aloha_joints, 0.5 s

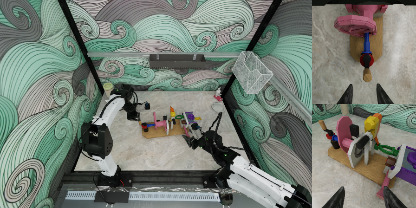R joints 36 45 20 -1 -2 -1, 235 -121 151, 70 57 -43, 63 -78 0, 59. L joints -10 100 92 -74 20 69, 332 185 180, 7 -36 -93, -99 -17 -1, 38. Camera -132 66 861, 65 1 -76, 1 -100 0
[-0.180, 1.740, 1.603, -1.292, 0.350, 1.199, 0.40, 0.630, 0.781, 0.352, -0.023, -0.035, -0.013, 0.62]

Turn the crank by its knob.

[-0.161, 1.721, 1.561, -1.287, 0.339, 1.230, 0.39, 0.630, 0.781, 0.352, -0.023, -0.035, -0.013, 0.62]
